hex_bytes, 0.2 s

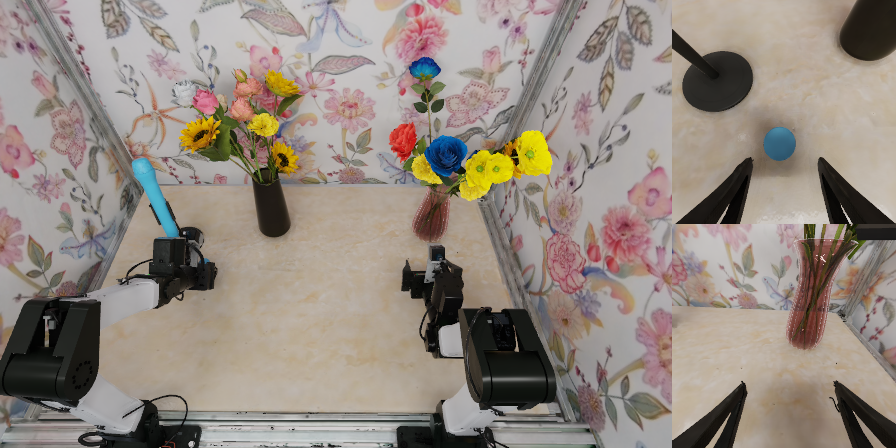R 227 774 520, 1 27 96, 100 -5 0, 93. L -359 820 530, 5 75 66, 100 0 -7, 65. Camera 870, 0 76 65, 100 0 0

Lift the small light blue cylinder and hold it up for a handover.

8008008008008008000008047FE8388008008004E2
